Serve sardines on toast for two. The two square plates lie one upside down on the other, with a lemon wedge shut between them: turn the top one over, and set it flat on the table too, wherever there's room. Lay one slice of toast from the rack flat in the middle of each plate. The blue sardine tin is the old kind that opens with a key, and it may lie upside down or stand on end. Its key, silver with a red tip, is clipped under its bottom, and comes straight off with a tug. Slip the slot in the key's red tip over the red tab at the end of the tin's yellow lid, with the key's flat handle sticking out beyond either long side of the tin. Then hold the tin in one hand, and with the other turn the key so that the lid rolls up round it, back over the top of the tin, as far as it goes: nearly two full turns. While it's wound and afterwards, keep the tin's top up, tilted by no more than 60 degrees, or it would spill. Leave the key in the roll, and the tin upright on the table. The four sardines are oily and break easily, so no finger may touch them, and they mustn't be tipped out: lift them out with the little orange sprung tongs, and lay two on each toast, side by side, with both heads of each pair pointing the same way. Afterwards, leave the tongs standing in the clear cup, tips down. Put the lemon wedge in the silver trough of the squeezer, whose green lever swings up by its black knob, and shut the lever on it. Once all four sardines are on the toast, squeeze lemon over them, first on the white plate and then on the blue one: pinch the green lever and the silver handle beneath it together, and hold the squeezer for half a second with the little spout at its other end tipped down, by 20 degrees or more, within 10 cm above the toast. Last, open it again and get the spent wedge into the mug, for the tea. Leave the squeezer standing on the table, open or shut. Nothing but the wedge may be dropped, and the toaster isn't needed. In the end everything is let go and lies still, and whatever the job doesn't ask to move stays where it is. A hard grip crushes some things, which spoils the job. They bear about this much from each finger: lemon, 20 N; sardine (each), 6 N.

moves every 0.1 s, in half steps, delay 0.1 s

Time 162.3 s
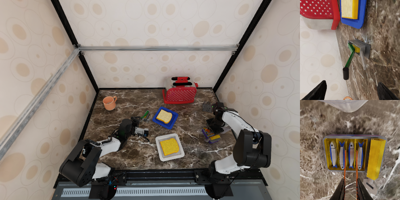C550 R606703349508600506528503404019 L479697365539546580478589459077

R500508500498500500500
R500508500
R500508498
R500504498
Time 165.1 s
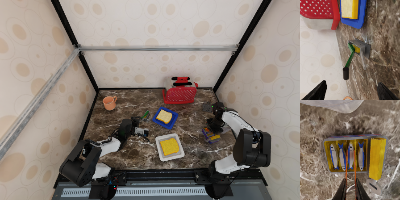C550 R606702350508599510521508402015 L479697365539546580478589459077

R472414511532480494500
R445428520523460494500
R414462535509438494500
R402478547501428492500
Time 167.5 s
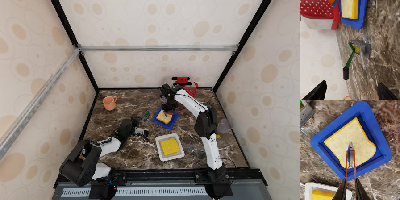C550 R532694382495600507590502543015 L479697365539546580478589459077

R487512496498494502500
R486508497
R488508498
R488508500
R488508500
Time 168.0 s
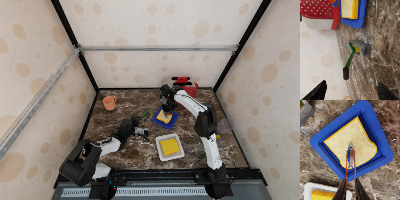C550 R531695382495600507590502544015 L479697365539546580478589459077

R492508501
R494506501
R498502502
hold
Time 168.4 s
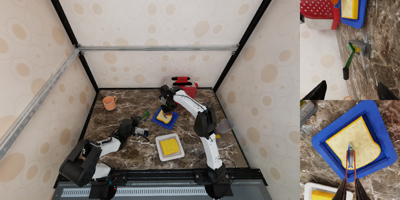C550 R530696381494600505589503545015 L479697365539546580478589459077

R500496502
hold
R500496502
hold
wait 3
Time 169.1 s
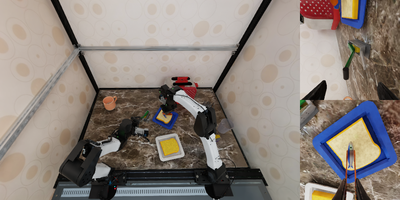C550 R530696382494600506589503545015 L479697365539546580478589459077

hold
R500510500
R500516500
R500522500
R503524496
R503528494
R503528496
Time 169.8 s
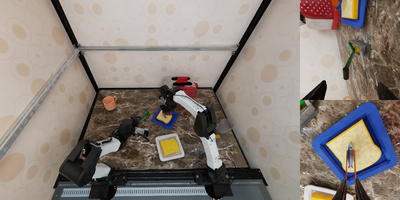C550 R530698382493600506589503545015 L479697365539546580478589459077

R503522496
R503520496
R503520496
R503516496
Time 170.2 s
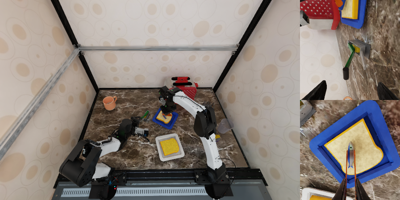C550 R529700382493600506589503545015 L479697365539546580478589459077

R505512495
R505512495498502500504
R505512493
R505508493
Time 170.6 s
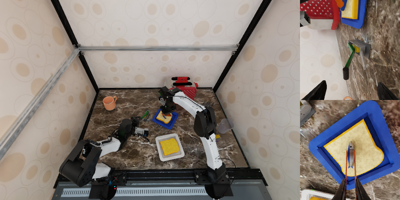C550 R529701382493600506589503545018 L479697365539546580478589459077

R505504495
hold
R502494500
R502492500
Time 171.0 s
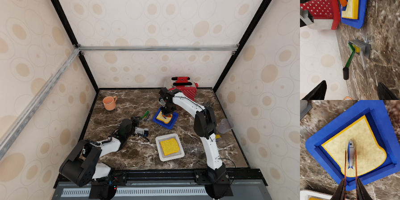C550 R530703381494600505589503545018 L479697365539546580478589459077

R502492500
R502492500
R500492500
R500490500
R500490500
R500490500
R500492500
R500494500
hold
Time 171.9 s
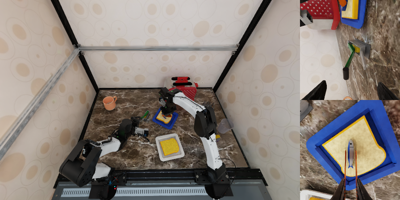C550 R530702381493600506589503545018 L479697365539546580478589459077

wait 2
R500488500502498500500
R500476502506500503500
R516450503513512506500
R532426502519524510500
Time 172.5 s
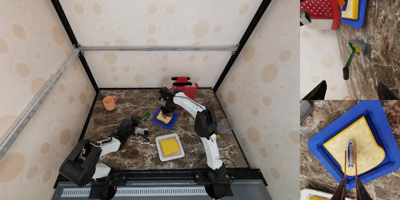C550 R530699381492599508589504544018 L479697365539546580478589459077

R563440489517546509500
R588464484511566506500
R606494477504580503500
R608510477500586500500
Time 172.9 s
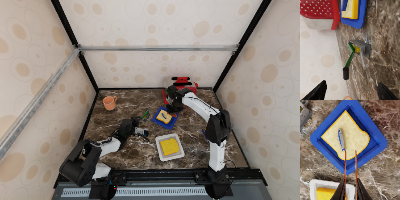C550 R542690376491599514598506520018 L479697365539546580478589459077

R606512475500588498500
R609506473500588498500
R609500473502588498500
R611500474502588498500
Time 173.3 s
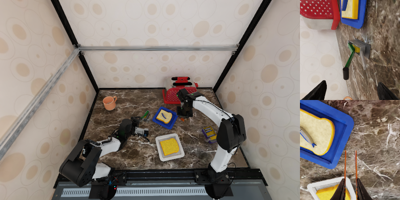C550 R559691369497599514597506477018 L479697365539546580478589459077

R611502472503588496500
R611504470501588496500
R612506468499588496500
R612506464497588495500
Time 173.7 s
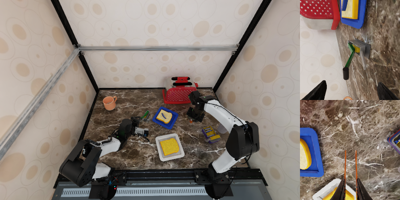C550 R576690363502599514578508438018 L479697365539546580478589459077

R613506462497586495500
R613506458495586495500
R602518466497574495500
R590530476499564496500
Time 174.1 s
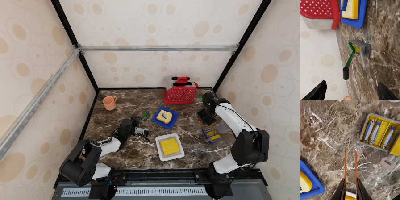C550 R593689357506599512544508411018 L479697365539546580478589459077

R564548485499540494500
R543554500501522494500
R528550505501510492500
R523544508499504492500
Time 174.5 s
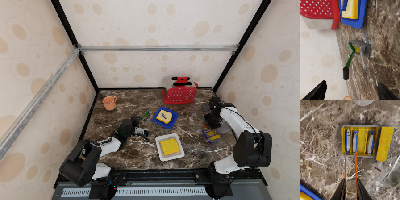C550 R600696353507599509529507404018 L479697365539546580478589459077

R521536506498502491500
R520532502495502493500
R516526499495502493500
R515522497493500493500
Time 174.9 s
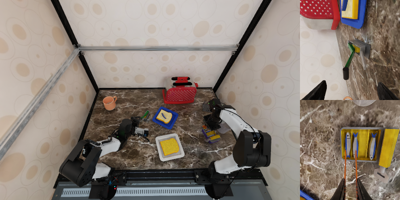C550 R601699354507599511527508404018 L479697365539546580478589459077

R514520499493500493500
R514518499493500493500
R514518499493500493500
R514518499493500493500
R513518498493500493500
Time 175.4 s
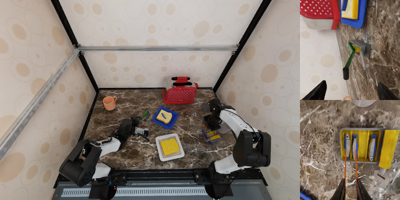C550 R601699354508599510527508404018 L479697365539546580478589459077

R509514498495500495500
R506506499
hold
hold
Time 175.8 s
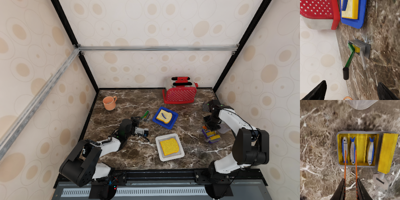C550 R603701353510599508527505404018 L479697365539546580478589459077

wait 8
R498504500498496500500
R500508498496492499500
R498514498494492499500
R498516498494494501500
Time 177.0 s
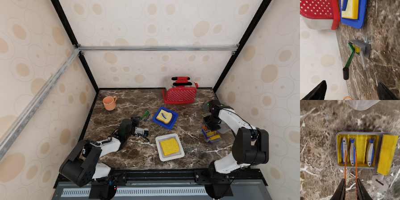C550 R603702353511599507530503405018 L479697365539546580478589459077

R498516498492498501500
R499516496494498501500
R498510498
hold
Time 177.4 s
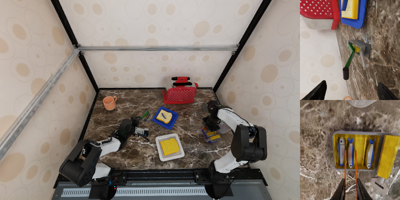C550 R603705353510599503531500405018 L479697365539546580478589459077

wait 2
R500502498498500500494
R500502498498500500494
R498502498498500500495
hold
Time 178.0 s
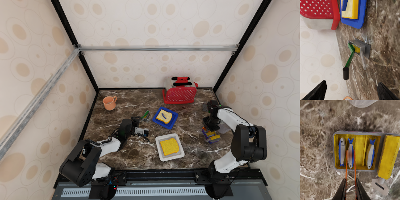C550 R603705353510599503531500405015 L479697365539546580478589459077

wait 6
R502484500506502499500
R502470500510502500500
R502440500523500498500
R500412500533500498500
R481404490535484496500
R463414479529466497500
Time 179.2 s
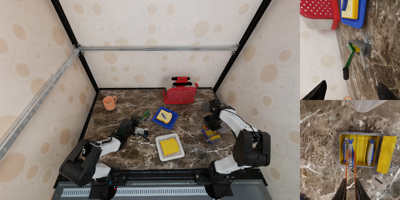C550 R603695354511598516531512406015 L479697365539546580478589459077

R441450467515444495500
R430478461503430494500
R424494458497422493500
R422496459495420493500
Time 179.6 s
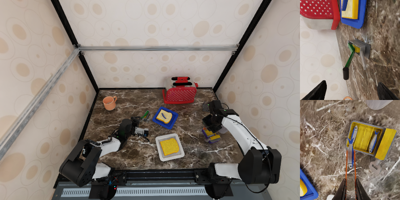C550 R593690348509597523558514419015 L479697365539546580478589459077

R420492461497418493500
R420490461499416496500
R420492459499416496500
R420492459496416497500
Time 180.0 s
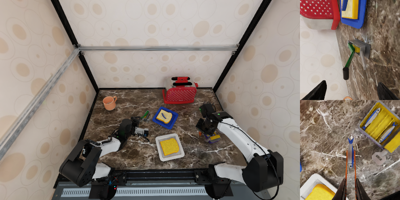C550 R581690343504597522586508449015 L479697365539546580478589459077

R418492459496416497500
R420492459496418497500
R420492459496418497500
R420492459496418499500
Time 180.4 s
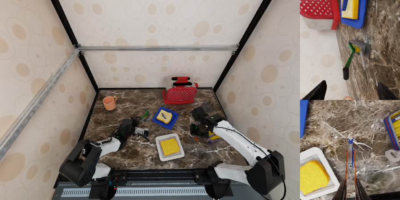C550 R569691337499598519599503489015 L479697365539546580478589459077

R420492459496418499500
R418490460496418499500
R413488462496418499500
R413484466496418499500
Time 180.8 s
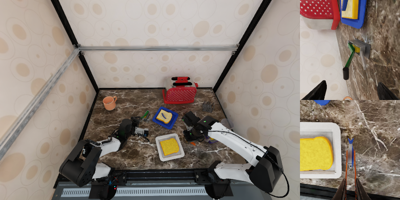C550 R557692330497599514595499530015 L479697365539546580478589459077

R413484466496418501500
R413484466496418501500
R417494466497426504500
R419502467497432504500
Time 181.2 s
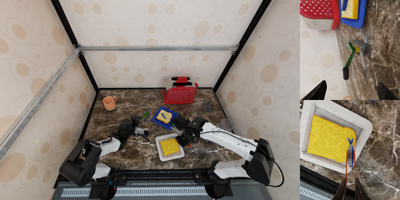C550 R545692324496599510576497565015 L479697365539546580478589459077

R440512475499456506500
R454516483500474510500
R471510491500488512500
R482510489499494508500
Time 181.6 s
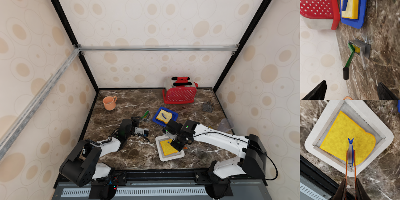C550 R539696321495600508563496577015 L479697365539546580478589459077

R486504489497494508500
R483500491497496508500
R485498491497496508500
R487498492497496508500
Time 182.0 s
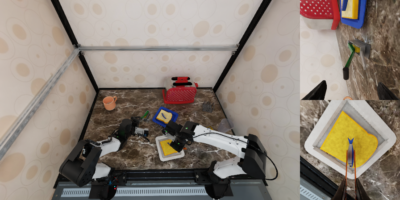C550 R539697321495600508563496578015 L479697365539546580478589459077

R487498492497496508500
R487498492497496508500
R489498492497496506500
R493498495
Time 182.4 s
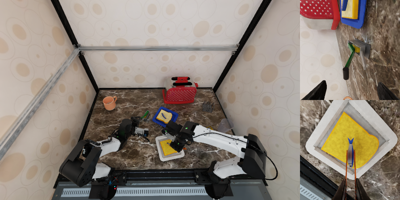C550 R538697321494600508562498578015 L479697365539546580478589459077

R495498495
R498498498
hold
hold
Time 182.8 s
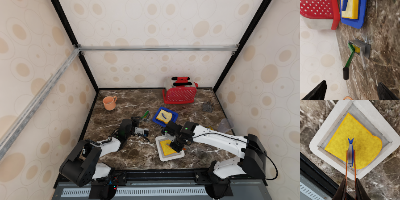C550 R537697320493600507561499579015 L479697365539546580478589459077

hold
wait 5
R502506502
R502514502
R500520502
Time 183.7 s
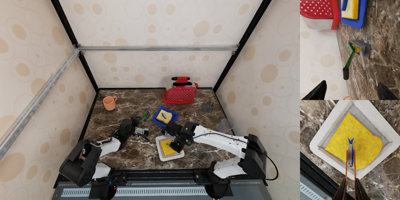C550 R538697320493600507561499579015 L479697365539546580478589459077

R497516504
R495516505
R495518505
R497518504
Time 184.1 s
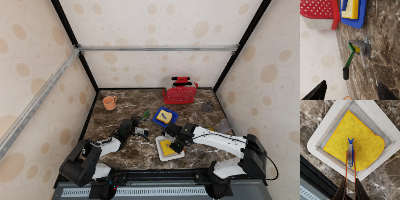C550 R538700320492599507561499579015 L479697365539546580478589459077

R497516504
R495514503
R495510503
R497510504
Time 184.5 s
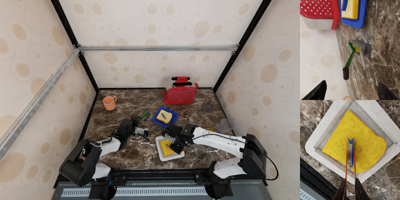C550 R538701320492599507561499579015 L479697365539546580478589459077

R497508504498502500504
R500508502
R500508502
R500508502
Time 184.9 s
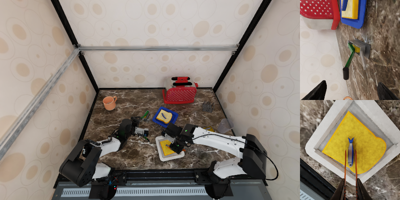C550 R537701320491599508561499579018 L479697365539546580478589459077

R500508500
R500508500
R500506500
hold
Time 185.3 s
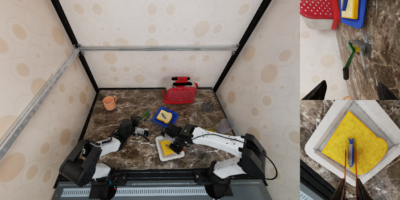C550 R537702320492599507561500579018 L479697365539546580478589459077

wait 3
R500486502503500505500
R497474504506500509500
R504450509513508517500
R511426516520516526500
R535436529516540523500
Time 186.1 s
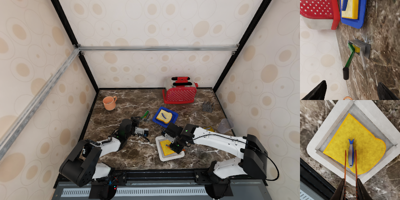C550 R537697321486598511563500578018 L479697365539546580478589459077

R559460535508560514500
R574486538497574506500
R578496539494578501500
R578492539496580501500
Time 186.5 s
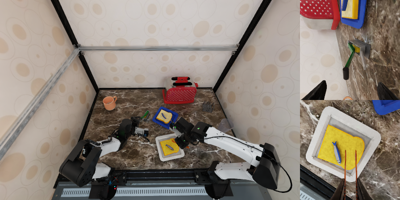C550 R546693327484597517584505554018 L479697365539546580478589459077

R578488541497582504500
R580488541497582504500
R580488541498582502500
R580488539498582502500
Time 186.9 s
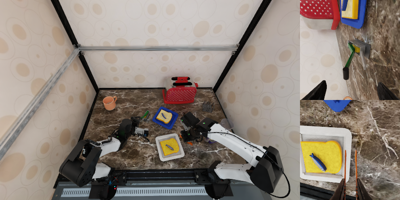C550 R558693334490598518599508514018 L479697365539546580478589459077

R578486541498582502500
R577484545500582502500
R575482548500582500500
R574480550500582500500
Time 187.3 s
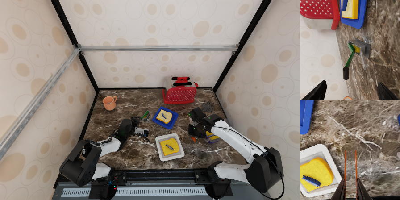C550 R570693340496598517596509472018 L479697365539546580478589459077

R575480548498582500500
R577480547498582500500
R577482545498582500500
R578482543496582499500
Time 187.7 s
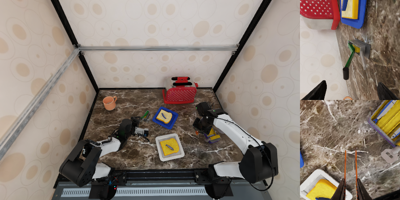C550 R582693347501599515576509435018 L479697365539546580478589459077

R578482541496582497500
R578482543496582497500
R577482545498582498500
R572496542500572498500
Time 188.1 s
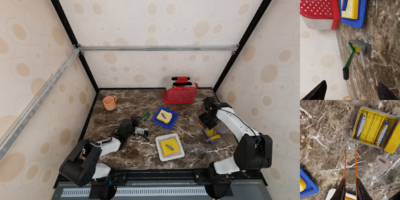C550 R593692355504599511543508410018 L479697365539546580478589459077

R565510536501562496500
R547524523501540494500
R535532519503524492500
R526530513505510493500
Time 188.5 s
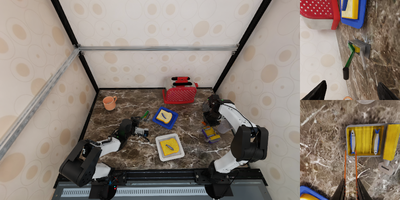C550 R600696358505600508520507402018 L479697365539546580478589459077

R522534500501506492500
R521526496499504494500
R517518497497502493500
R514508499499502494500
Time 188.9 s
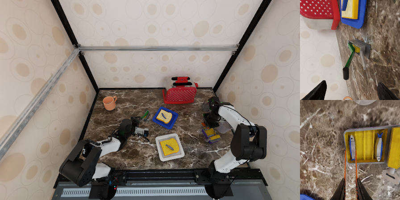C550 R602701358505600508518507402018 L479697365539546580478589459077

R513504498499500494500
R511502496499500494500
R511500496497500493500
R511500496497500493500
